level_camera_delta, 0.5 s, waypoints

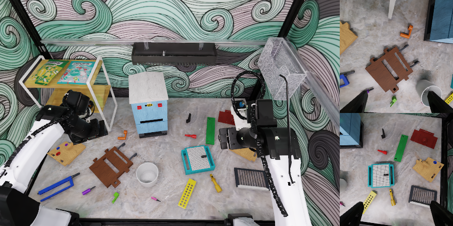R 221 569 375, -7 81 58, 99 0 13, 92. L -304 660 438, 11 94 33, 96 -19 23, 85. Camera 885, 0 76 65, 100 0 0

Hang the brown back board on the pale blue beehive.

R500500500500500500500 L541624507463444498499
